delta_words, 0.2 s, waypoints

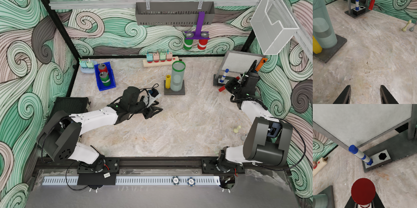R 389 724 552, 7 56 83, 79 47 -39, 17. L -3 743 420, 81 50 32, 42 -11 -90, 42. Camera 876, -2 86 51, 100 2 0

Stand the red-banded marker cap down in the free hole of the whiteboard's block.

R right 41 up 13 away 21 tipaway 4 cw 5 tipright 5 close 17 L tipaway 0 open 1
